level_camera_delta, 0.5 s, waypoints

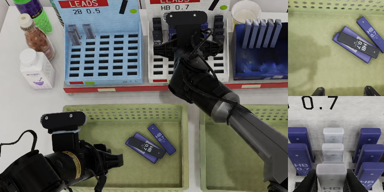R 25 723 511, 3 59 81, 100 -1 -3, 19. L -158 697 230, 21 88 43, 98 -21 -4, 30. Camera 879, -9 89 45, 99 10 0

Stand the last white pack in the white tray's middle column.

R500514499499500500493 L500500500500500500499
